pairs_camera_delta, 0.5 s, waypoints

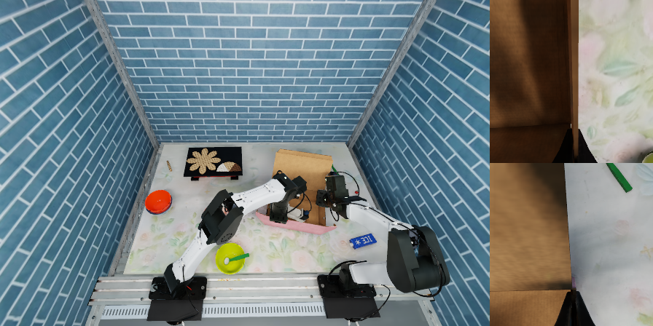R 354 152 924, 10 4 99, 98 15 -11, 5. L 135 239 868, 2 68 73, -19 72 -66, 3. Camera 889, 1 -64 -77

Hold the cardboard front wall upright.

R: position x=-1 y=-3 z=+0 rotation rx=+0.4 ry=-0.8 rz=-0.7 grip=-5 | L: position x=-3 y=-1 z=+1 rotation rx=-0.6 ry=-0.8 rz=-0.4 grip=-3
